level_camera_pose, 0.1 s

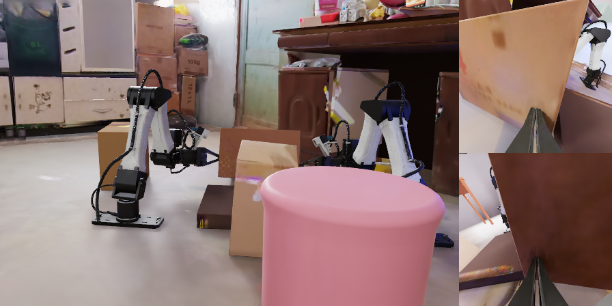R 271 321 1368, -100 3 4, 5 31 95, 4. L -32 311 1425, 98 5 18, 18 -27 -95, 3. Camera 439, 0 20 98, 100 -2 0
R568580592400503504505531595004 L492578606598505518518473405003

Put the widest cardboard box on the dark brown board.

R564574589400501502502525597003 L494573599599504513514476404005
